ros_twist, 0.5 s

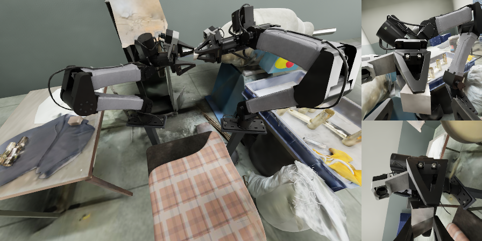R 124 -8 315, -15 97 -18, 33 -13 -94, 26. L 118 12 305, -2 -100 9, -96 -1 -29, 79. Camera -415 -9 559, 62 11 -78, 11 -99 -5

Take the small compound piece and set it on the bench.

right_twist: {linear: {x: 0.000, y: 0.000, z: 0.000}, angular: {x: 0.00, y: 0.00, z: 0.00}}
right_gripper: {position: 0.000}
left_twist: {linear: {x: 0.002, y: -0.001, z: -0.003}, angular: {x: 0.00, y: 0.00, z: 0.00}}
left_gripper: {position: 0.080}
